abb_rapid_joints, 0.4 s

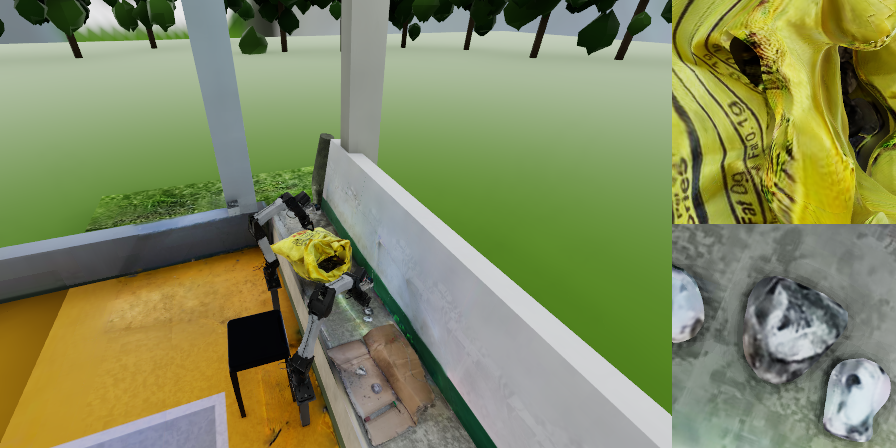R joints 35 122 101 -46 6 12, 421 -82 99, 37 14 -92, 37 -93 1, 86. L joints 12 76 98 -83 7 12, 280 398 325, 49 -1 -87, -3 -100 -1, 95. Camera -127 -1185 1433, 28 78 -56, 94 -34 0
T_ROB_R: MoveAbsJ [35.4,122.2,100.9,-46.1,6.0,12.0], vmax, fine, tool0;
T_ROB_R: g_MoveTo 86.4;
T_ROB_L: MoveAbsJ [12.1,76.5,97.8,-82.5,6.5,11.7], vmax, fine, tool0;
T_ROB_L: g_MoveTo 94.6;

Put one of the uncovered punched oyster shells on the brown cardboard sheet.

T_ROB_R: MoveAbsJ [32.4,138.4,114.1,-48.6,2.0,10.9], vmax, fine, tool0;
T_ROB_R: g_MoveTo 87.5;
